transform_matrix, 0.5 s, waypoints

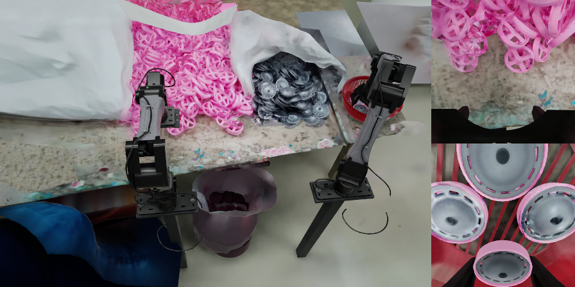R 339 -490 33, -1 1 -100, -83 -56 0, 64. L 239 310 139, 33 1 -94, 0 -100 -1, 84. Camera -520 193 1064, 58 -6 -81, -9 -100 0
right matrix: 0.564 -0.826 -0.014 0.339 -0.826 -0.564 0.013 -0.490 -0.018 0.005 -1.000 0.033; gripper: 0.064
left matrix: 0.945 0.001 0.327 0.239 -0.001 -1.000 0.007 0.310 0.327 -0.007 -0.945 0.139; gripper: 0.084

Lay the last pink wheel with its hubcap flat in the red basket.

right matrix: 0.569 -0.822 -0.015 0.342 -0.822 -0.569 0.007 -0.494 -0.015 0.008 -1.000 0.021; gripper: 0.053
left matrix: 0.945 0.002 0.328 0.239 0.000 -1.000 0.008 0.310 0.328 -0.008 -0.945 0.139; gripper: 0.085
